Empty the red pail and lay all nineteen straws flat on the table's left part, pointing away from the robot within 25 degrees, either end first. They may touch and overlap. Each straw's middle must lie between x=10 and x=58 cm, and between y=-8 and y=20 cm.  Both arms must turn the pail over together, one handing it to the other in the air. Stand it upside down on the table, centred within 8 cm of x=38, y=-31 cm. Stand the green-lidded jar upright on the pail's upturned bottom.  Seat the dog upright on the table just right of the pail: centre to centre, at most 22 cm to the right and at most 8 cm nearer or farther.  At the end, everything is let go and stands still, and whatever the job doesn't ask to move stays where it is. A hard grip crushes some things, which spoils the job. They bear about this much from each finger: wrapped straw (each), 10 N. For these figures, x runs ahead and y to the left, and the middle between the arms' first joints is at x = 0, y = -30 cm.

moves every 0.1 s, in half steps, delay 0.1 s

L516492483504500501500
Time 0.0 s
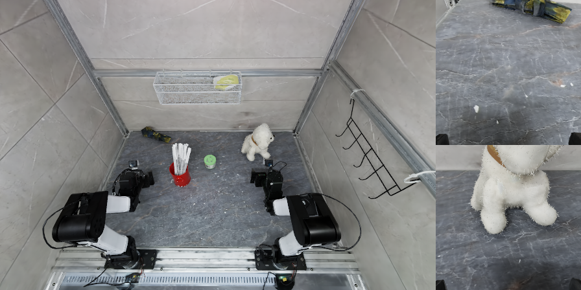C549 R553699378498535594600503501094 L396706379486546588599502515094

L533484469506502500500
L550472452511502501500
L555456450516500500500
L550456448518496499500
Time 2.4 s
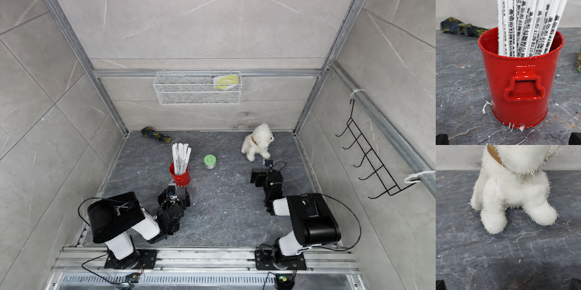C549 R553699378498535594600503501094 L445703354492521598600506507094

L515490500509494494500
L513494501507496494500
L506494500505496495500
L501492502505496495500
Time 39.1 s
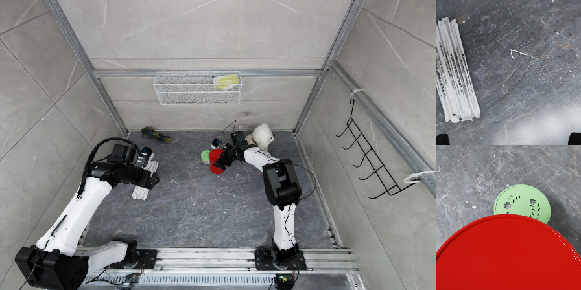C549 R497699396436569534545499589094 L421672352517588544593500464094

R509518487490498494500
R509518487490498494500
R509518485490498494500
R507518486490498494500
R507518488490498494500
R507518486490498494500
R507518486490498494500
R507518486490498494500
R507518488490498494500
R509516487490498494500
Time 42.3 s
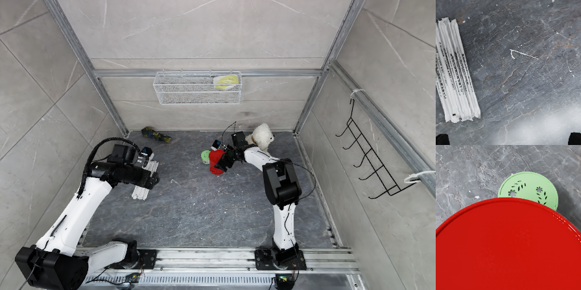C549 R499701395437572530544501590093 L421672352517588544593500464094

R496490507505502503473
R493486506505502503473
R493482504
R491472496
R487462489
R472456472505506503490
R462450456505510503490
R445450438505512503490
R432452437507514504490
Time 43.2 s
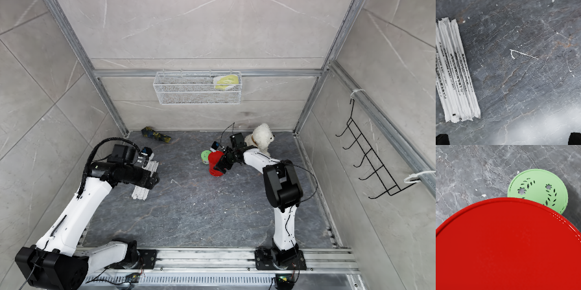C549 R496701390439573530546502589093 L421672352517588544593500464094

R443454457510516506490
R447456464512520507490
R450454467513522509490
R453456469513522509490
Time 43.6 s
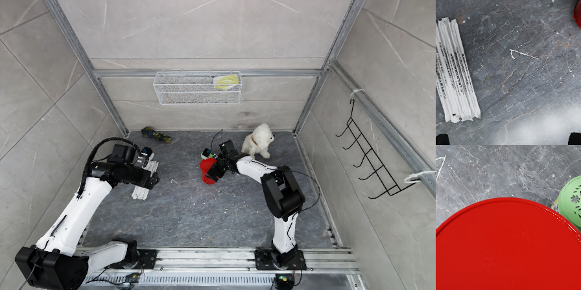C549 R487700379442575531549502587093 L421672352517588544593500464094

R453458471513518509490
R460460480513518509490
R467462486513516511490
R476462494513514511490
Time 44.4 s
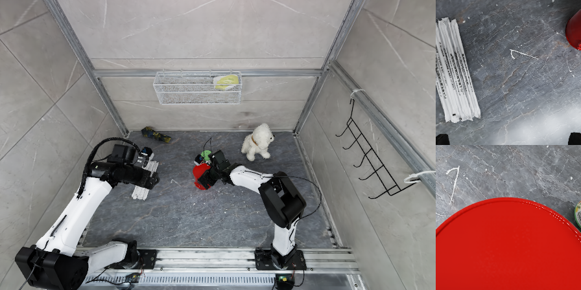C549 R479701371445574538557500582093 L421672352517588544593500464094

R488484495508504508490
R490488494508504506490
R490492492505504505490
R492494492505502505490
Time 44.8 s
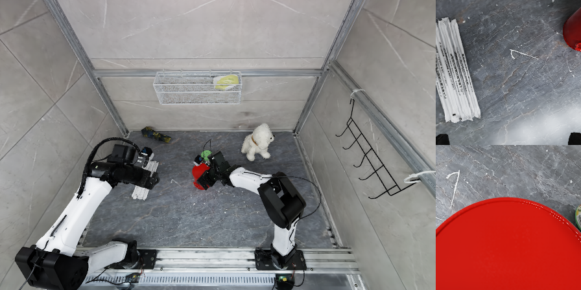C549 R478701371444572540557499582093 L421672352517588544593500464094

R492494492505502503490
R494494491
R496494491
R496494491
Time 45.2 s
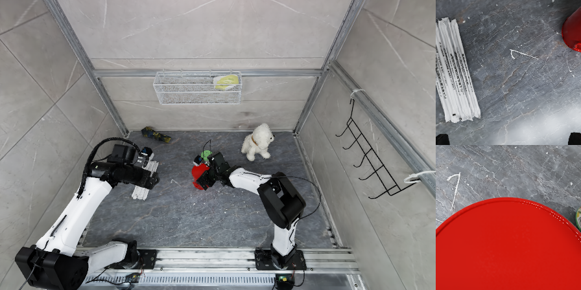C549 R477701371443572541558499582093 L421672352517588544593500464094

R496494491
R496494491
R498494492
R498496494
R501496498
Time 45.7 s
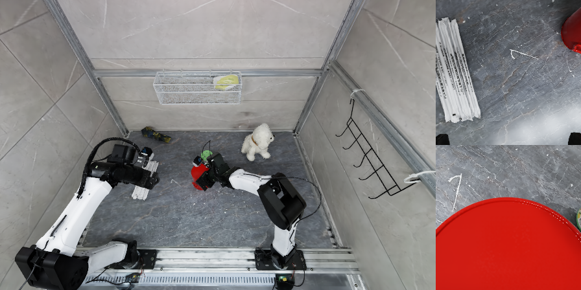C549 R477701371443571542558498581093 L421672352517588544593500464094

R501496498
R501496498
R501496498
R501496498
R499496498
R499496498
R499496498
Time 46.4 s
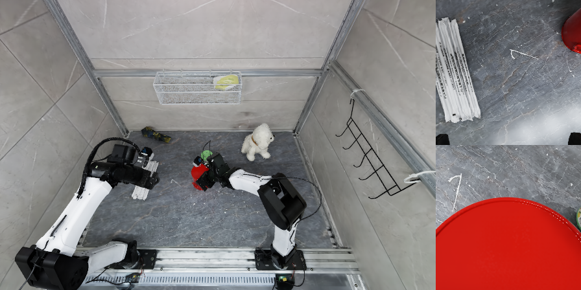C549 R477701370443571542558498581093 L421672352517588544593500464094

R499496498
R499496498
R500496500
R500496500
R500496500
R500496500
R500496500
R500496500
R500496500
R500496500501500502514
R499496502
R499496502
R499496502
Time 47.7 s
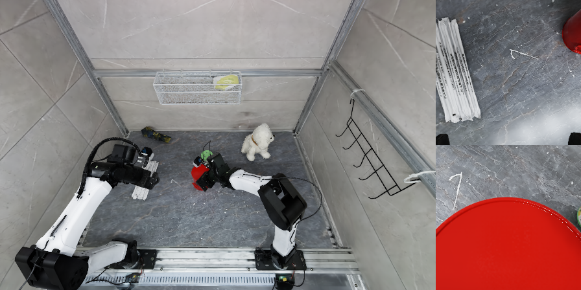C549 R477701370444571542558498581093 L421672352517588544593500464094

R499496502
R499496502
R499496502
R499496502
R499496502
R500502500
R502506499
R507510496
R513514493
R521514486
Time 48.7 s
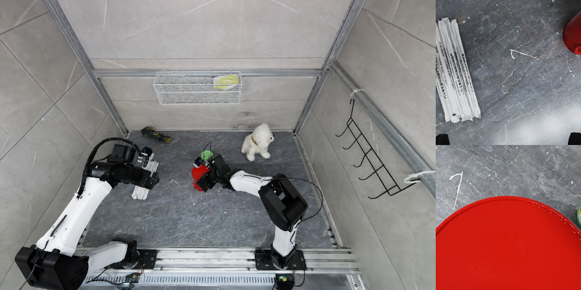C549 R478702369443571542558498581094 L421672352517588544593500464094

R523506484
R522486488
R517472495505498505500
R516472500505500505500
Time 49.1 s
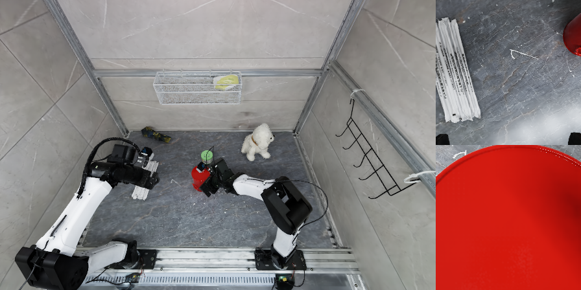C549 R482704364444572540558500581094 L421672352517588544593500464094

R516480500
R516492498
R519494495
R523490494
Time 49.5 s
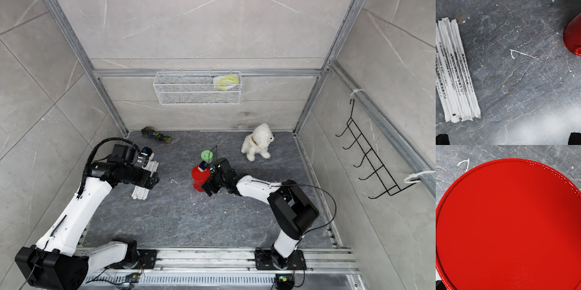C549 R483700363443570542559499581094 L421672352517588544593500464094

R517490495
R511492501
R505500503
R505504505
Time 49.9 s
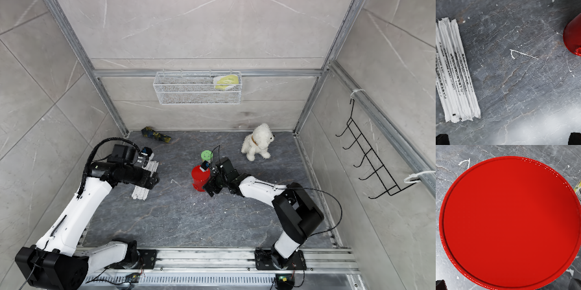C549 R485698362443570542559500581094 L421672352517588544593500464094

R505504505
R505504505
R505502505
R505502505
R505502505
R505502505
R503502505
R503502505
R501502504
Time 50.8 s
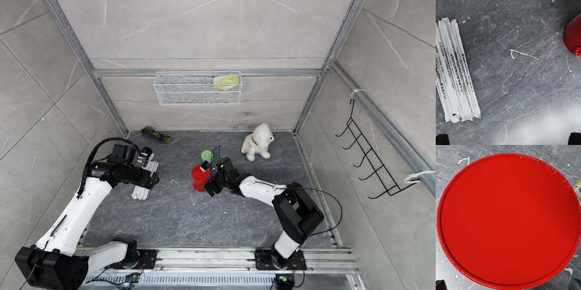C549 R486699362443570542559499581094 L421672352517588544593500464094

hold
R501502504
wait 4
R522494507500498500500
R544484509500496500500
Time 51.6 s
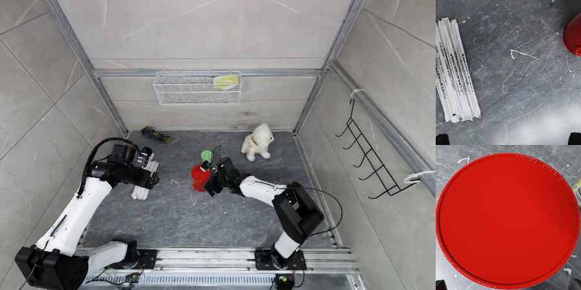C549 R486699363443570542558499581094 L421672352517588544593500464094

R566474514500494500500
R575464511500490500500
R569464505500488500500
R555474519498484499500
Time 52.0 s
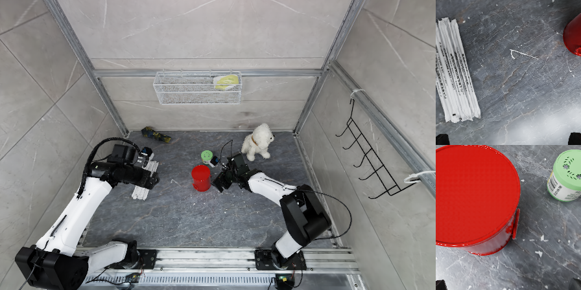C549 R498696367443571542559499581094 L421672352517588544593500464094

R539476537498482501500
R507488560500480500500
R487514568496482499500
R472530559493482498500
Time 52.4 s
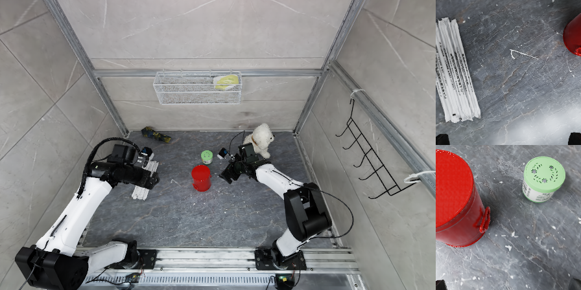C549 R505691376441570540555498583094 L421672352517588544593500464094

R469532562494486500500
R470526568496488501500
R470522574498490501500
R478518549498492501500
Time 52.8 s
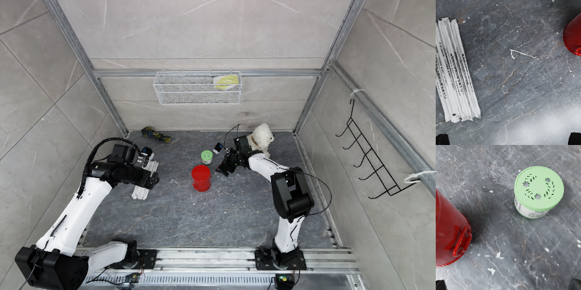C549 R500696387439571535550499587094 L421672352517588544593500464094

R481518540496494501500
R484518533494494502500
R481518540496494501500
R485522531496494499500
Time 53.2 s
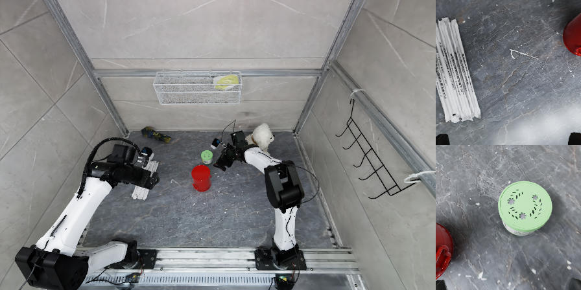C549 R498697395438571534547499588094 L421672352517588544593500464094

R487522522494496500500
R488518518494496500500
R490516517494496500500
R489516515494496502500
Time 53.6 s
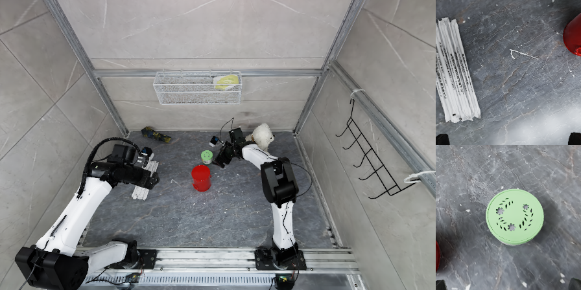C549 R496698400438571533546499589094 L421672352517588544593500464094

R491518513494496502500
R492520510
R493520512
R492518510
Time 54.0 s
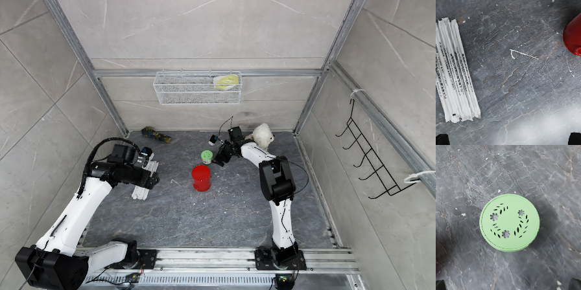C549 R495699402437571532545500589094 L421672352517588544593500464094

R493516506
R496514501
R496514501
R496514501
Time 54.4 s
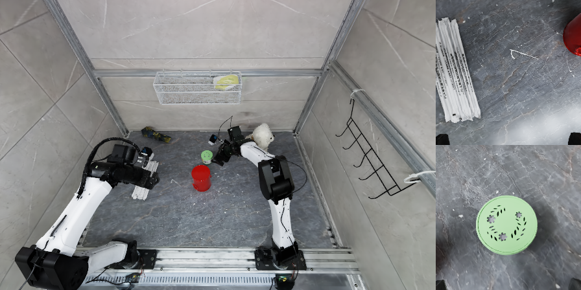C549 R495700403437571532545500589094 L421672352517588544593500464094

R496512501
R496512501
R496512501
R496512501
R496512501
R496512501
R496512501
R498510501
R498504501
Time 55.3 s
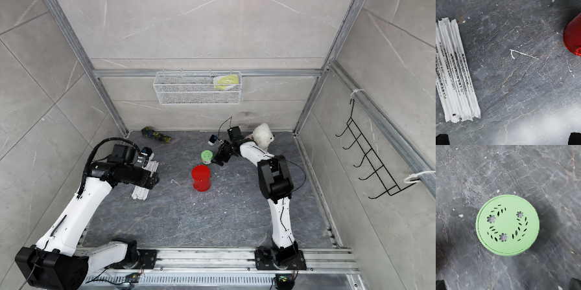C549 R494701403437572530544501590094 L421672352517588544593500464094

hold
hold
hold
hold
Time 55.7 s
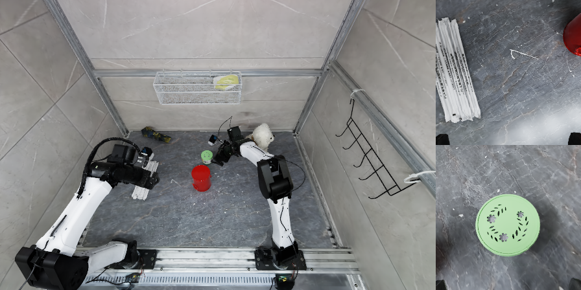C549 R494701403437572530544502590094 L421672352517588544593500464094

hold
R487510507
R473520515
R458532521
R450536523
R455526518
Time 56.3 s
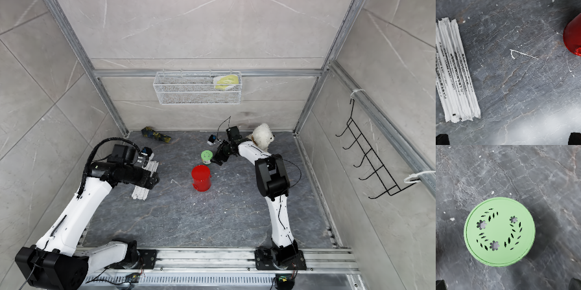C549 R492705406437572529544502590094 L421672352517588544593500464094

R459520517
R467516517504504499500
R474512519504506499500
R475516515503506497500
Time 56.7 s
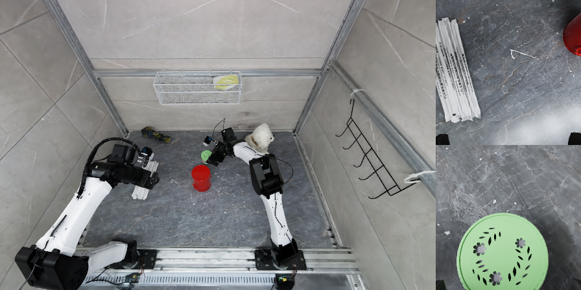C549 R487709408436572528543503590094 L421672352517588544593500464094

R476516512503504497500
R476514512
R478512512
R482508511
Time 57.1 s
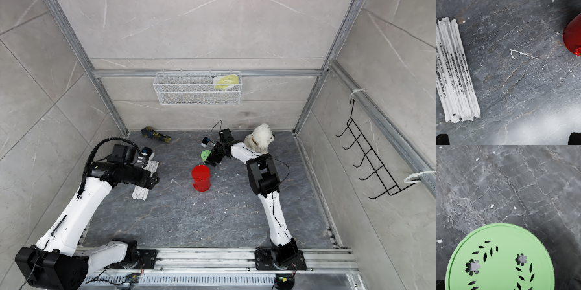C549 R484712409437572528543502590094 L421672352517588544593500464094

R482508509
R480510509
R480510509
R484508508
